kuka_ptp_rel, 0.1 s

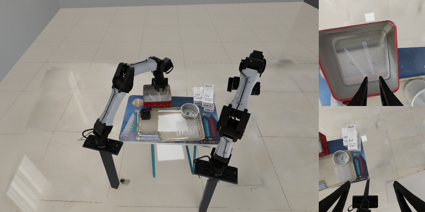R joints -13 76 97 -83 -5 -12, 275 -356 311, 49 -2 -87, 1 -100 2, 95. L joints -28 130 118 -66 -5 -39, 446 96 93, 23 -2 -97, 19 -98 6, 25. Camera -599 -182 953, 71 19 -68, 26 -96 0

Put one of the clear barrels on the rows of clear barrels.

L: PTP_REL {A1 0.23, A2 1.55, A3 1.14, A4 0.36, A5 -0.30, A6 -1.97}
L: GRIP(26.0)
